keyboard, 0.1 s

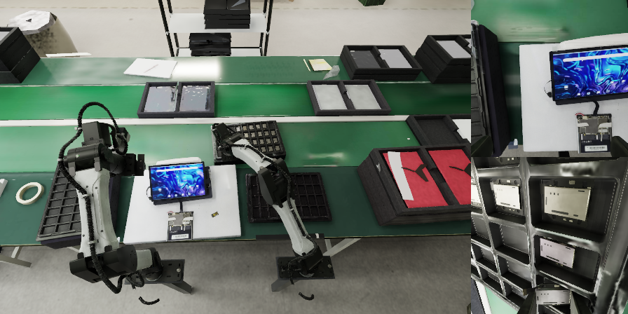R -28 942 657, -6 87 49, 11 49 -86, 28. L -347 684 413, -3 89 45, 100 1 3, 94. Camera 990, 1 83 55, 100 -1 0

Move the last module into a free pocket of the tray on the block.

R> r3 x2
